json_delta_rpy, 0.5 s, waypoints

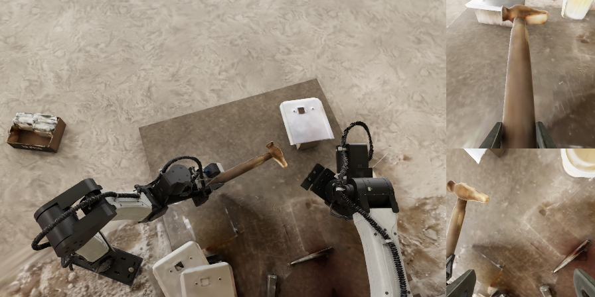R 330 -190 228, 27 14 -95, -27 -94 -21, 92. L 315 85 83, 63 -62 -46, -71 -71 -2, 31. Camera -4 0 1064, 39 10 -91, 32 -95 4

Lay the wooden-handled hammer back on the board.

{"right": {"position": {"x": -0.2, "y": -0.1, "z": -0.1}, "rotation": {"roll": 0.0, "pitch": 0.1, "yaw": 0.0}, "grip": 0.99}, "left": {"position": {"x": 11.9, "y": 18.5, "z": -55.8}, "rotation": {"roll": 2.5, "pitch": -2.1, "yaw": 7.2}, "grip": 0.00}}
